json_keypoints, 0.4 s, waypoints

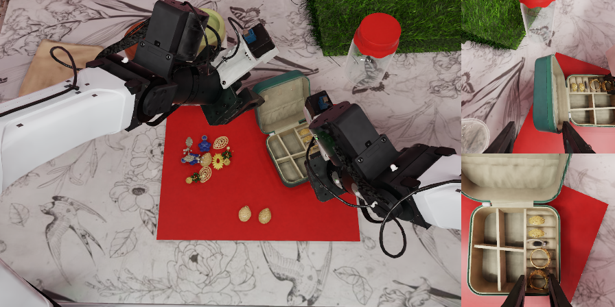R 267 -106 43, 47 20 -86, 41 -91 2, 26. L 363 14 117, 34 -65 -68, -91 -41 -5, 49. Camera -1 4 720, 39 6 -92, 2 -100 -6
{"right": {"points": [210.4, -130.0, 145.9, 258.0, -85.5, 42.5, 276.7, -127.1, 43.3]}, "left": {"points": [322.4, 91.6, 198.3, 331.2, -0.7, 114.6, 394.2, 27.9, 118.4]}}

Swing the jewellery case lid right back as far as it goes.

{"right": {"points": [211.0, -129.2, 143.5, 258.3, -84.4, 40.2, 277.0, -126.0, 40.8]}, "left": {"points": [331.5, 85.0, 202.6, 356.4, 5.9, 109.1, 417.2, 34.5, 127.0]}}
